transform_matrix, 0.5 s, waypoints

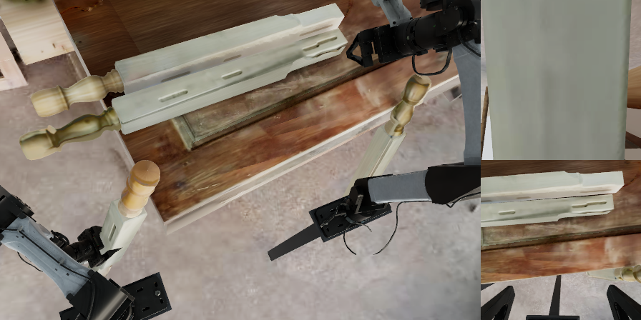R 272 -336 311, 48 2 -88, 0 -100 -2, 95. L 218 282 -338, 11 -80 -59, 99 12 2, 58. Camera -47 214 896, 28 -30 -91, -39 -90 18
right matrix: 0.880 0.003 0.475 0.272 -0.008 -1.000 0.022 -0.336 0.475 -0.024 -0.880 0.311; gripper: 0.095
left matrix: -0.057 0.992 0.111 0.218 0.583 0.123 -0.803 0.282 -0.810 0.019 -0.586 -0.338; gripper: 0.058

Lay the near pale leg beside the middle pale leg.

right matrix: 0.880 0.003 0.476 0.272 -0.009 -1.000 0.022 -0.336 0.476 -0.024 -0.879 0.311
left matrix: -0.049 0.991 0.121 0.221 0.578 0.127 -0.806 0.311 -0.814 0.031 -0.580 -0.295; gripper: 0.018
